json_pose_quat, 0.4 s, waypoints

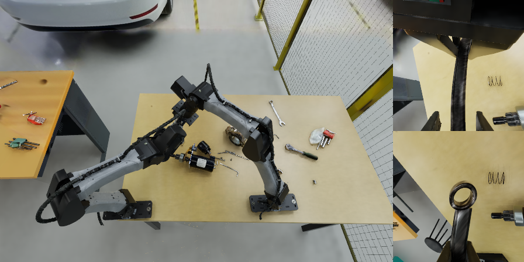R 327 86 196, 13 42 -90, -59 -69 -41, 14. L 259 125 206, 78 -4 -62, -41 -79 -46, 36. Camera -185 38 957, 52 -3 -86, -5 -100 1
{"right": {"position": [0.327, 0.086, 0.196], "rotation": [0.225, -0.921, 0.320, 0.008], "gripper": 0.014}, "left": {"position": [0.259, 0.125, 0.206], "rotation": [0.122, -0.849, 0.302, -0.416], "gripper": 0.036}}

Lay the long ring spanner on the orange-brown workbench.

{"right": {"position": [0.327, 0.086, 0.197], "rotation": [0.226, -0.920, 0.319, 0.007], "gripper": 0.000}, "left": {"position": [0.260, 0.124, 0.206], "rotation": [0.119, -0.850, 0.304, -0.414], "gripper": 0.000}}
